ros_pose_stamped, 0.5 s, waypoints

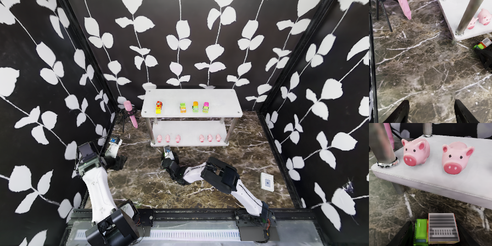R 349 159 23, 87 33 -36, 35 -94 -2, 52. L 245 379 179, 62 -16 -77, -24 -97 0, 57. Camera -110 60 906, 63 -1 -78, 0 -100 1
right_pose: {position: {x: 0.3485, y: 0.1585, z: 0.0230}, orientation: {x: -0.811, y: -0.144, z: -0.557, w: 0.108}}
right_gripper: {position: 0.0522}
left_pose: {position: {x: 0.2452, y: 0.3788, z: 0.1787}, orientation: {x: 0.933, y: -0.115, z: 0.338, w: 0.042}}
left_gripper: {position: 0.0573}

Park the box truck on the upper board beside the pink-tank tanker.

right_pose: {position: {x: 0.3491, y: 0.1582, z: 0.0211}, orientation: {x: -0.811, y: -0.148, z: -0.556, w: 0.104}}
right_gripper: {position: 0.0412}
left_pose: {position: {x: 0.2454, y: 0.3786, z: 0.1788}, orientation: {x: 0.933, y: -0.116, z: 0.338, w: 0.043}}
left_gripper: {position: 0.0579}
